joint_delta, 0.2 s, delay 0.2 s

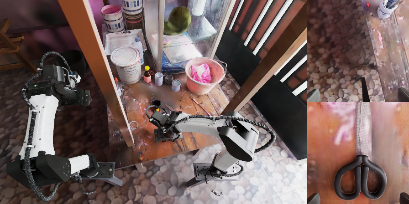R joints 58 95 56 -45 6 46, 171 -70 32, 14 3 -99, 20 -98 0, 93. L joints 13 71 78 -70 5 12, 275 358 241, 47 2 -88, 1 -100 -2, 92. Camera -129 -5 826, 56 1 -83, 1 -100 -1

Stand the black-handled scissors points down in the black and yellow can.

R494516483537500494501 L500500500500500500502
